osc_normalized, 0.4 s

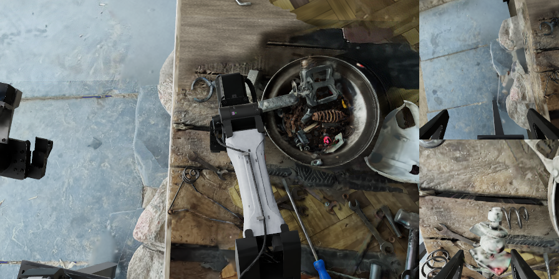R 396 -90 89, 6 2 -100, 19 -98 0, 54. L 279 277 307, 46 1 -89, -1 -100 -2, 95. Camera 186 -79 1068, 20 4 -98, 19 -98 0

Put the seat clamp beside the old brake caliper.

[-0.011, 0.192, -0.168, 0.024, 0.008, 0.009, 0.73, 0.000, 0.000, 0.000, 0.000, 0.000, 0.000, -1.00]
